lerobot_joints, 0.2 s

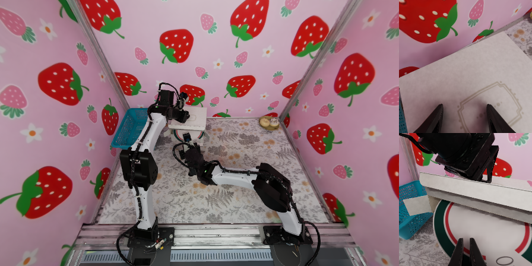R joints 61 125 87 30 44 3, 392 155 201, 96 28 -10, 28 -96 4, 10. L joints -9 121 119 -43 17 18, 554 172 235, 63 -40 -66, -55 -83 -2, 54. Camera -51 89 798, 64 -1 -77, -1 -100 0
{"right_j1.pos": 61.1, "right_j2.pos": 125.0, "right_j3.pos": 86.9, "right_j4.pos": 30.3, "right_j5.pos": 44.2, "right_j6.pos": 2.5, "right_grip.pos": 10, "left_j1.pos": -9.0, "left_j2.pos": 120.5, "left_j3.pos": 119.4, "left_j4.pos": -42.7, "left_j5.pos": 17.5, "left_j6.pos": 17.9, "left_grip.pos": 57}

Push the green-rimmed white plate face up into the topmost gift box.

{"right_j1.pos": 61.9, "right_j2.pos": 121.4, "right_j3.pos": 87.6, "right_j4.pos": 27.3, "right_j5.pos": 45.8, "right_j6.pos": 2.6, "right_grip.pos": 10, "left_j1.pos": -8.9, "left_j2.pos": 120.5, "left_j3.pos": 119.0, "left_j4.pos": -44.3, "left_j5.pos": 17.0, "left_j6.pos": 17.8, "left_grip.pos": 57}
